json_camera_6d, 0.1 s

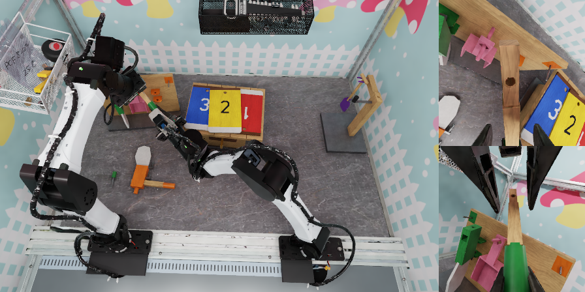R -203 -116 861, -63 -76 14, 76 -64 -3, 18. L -252 -171 821, 10 -9 99, 76 -63 -13, 37. Camera 922, 0 -48 -87
{"right": {"position": [-0.203, -0.116, 0.861], "rotation": [-0.115, -0.085, -0.990, 0.764, -0.644, -0.033], "gripper": 0.018}, "left": {"position": [-0.252, -0.171, 0.821], "rotation": [-0.637, -0.771, -0.004, 0.764, -0.631, -0.133], "gripper": 0.037}}

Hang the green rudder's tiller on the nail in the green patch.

{"right": {"position": [-0.203, -0.116, 0.861], "rotation": [-0.114, -0.085, -0.990, 0.765, -0.643, -0.033], "gripper": 0.000}, "left": {"position": [-0.250, -0.171, 0.837], "rotation": [-0.637, -0.771, -0.001, 0.764, -0.631, -0.132], "gripper": 0.037}}
